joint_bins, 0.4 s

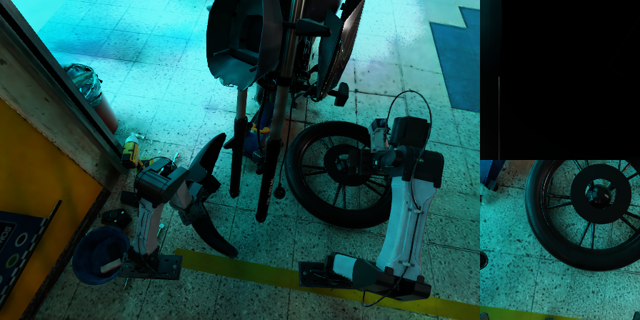R joints -12 76 99 -84 -6 -11, 271 -352 606, 49 -1 -87, 0 -100 1, 92. L joints -25 129 35 10 -2 -56, 233 209 127, 11 -1 -99, 51 -86 7, 48. Camera -105 -13 1268, 49 3 -87, 5 -100 -1

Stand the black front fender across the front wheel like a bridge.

128 128 128 128 128 128 255 128 88 128 89 128 127 10
